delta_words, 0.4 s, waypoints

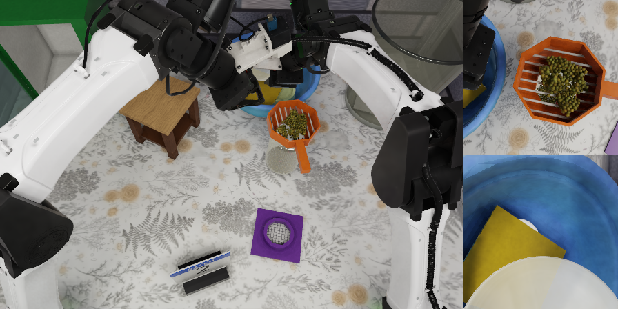R 94 560 546, -39 79 47, -6 -53 85, 63. L 46 441 373, 61 76 22, 33 1 -94, 35. Camera 709, 1 87 49, 100 -2 0

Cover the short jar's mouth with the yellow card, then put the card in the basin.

R up 1 tipaway 0 close 19 L open 1
